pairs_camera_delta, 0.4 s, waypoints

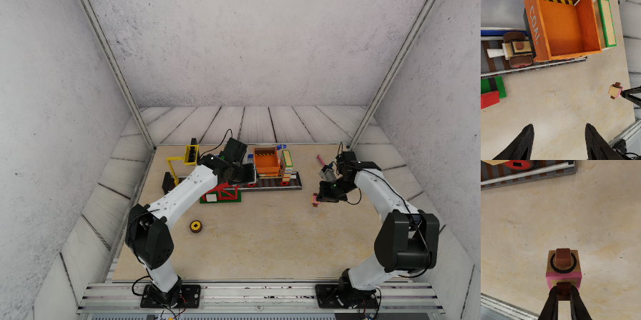R 320 157 848, -31 51 81, 95 20 24, 13. L 43 70 810, 52 23 82, 85 -18 -49, 52. Camera 880, -1 -66 -75

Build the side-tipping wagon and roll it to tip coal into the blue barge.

R: position x=-129 y=-25 z=-33 rotation rx=-19.1 ry=-2.0 rz=+33.9 grip=-13 | L: position x=+15 y=+43 z=-17 rotation rx=+29.6 ry=+7.3 rz=+25.5 grip=+1
